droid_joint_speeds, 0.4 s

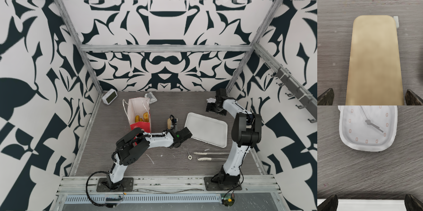R joints -5 114 86 -38 6 12, 467 -365 73, 39 -15 -91, -32 -95 2, 90. L joints -62 115 75 -25 -38 -51, 301 -35 46, 69 1 -73, -2 -100 -3, 91. Camera -131 69 882, 63 -1 -78, -1 -100 1

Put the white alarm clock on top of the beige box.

[0.00, 0.22, 0.18, 0.07, 0.02, -0.01, 0.01, -0.21, -0.80, -0.42, -0.30, 0.57, 0.67, 0.00]
